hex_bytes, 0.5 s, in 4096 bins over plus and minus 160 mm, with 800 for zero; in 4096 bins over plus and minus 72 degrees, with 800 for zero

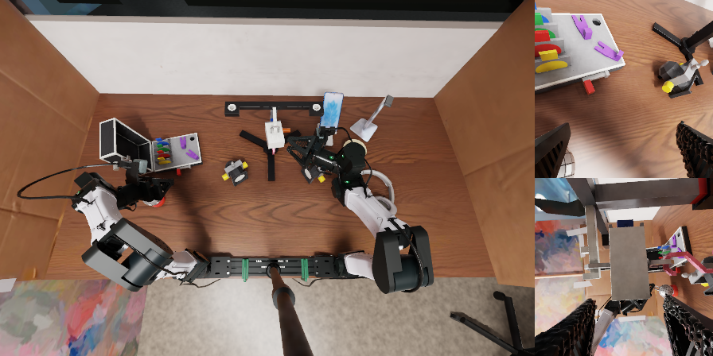R 88 636 335, -90 2 43, 1 100 -3, 54. L -346 753 253, 47 66 59, 88 -42 -24, 89. Camera 902, 2 94 33, 100 -2 0

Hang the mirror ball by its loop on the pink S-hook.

80080080080080080066F60D5294E693878D757000
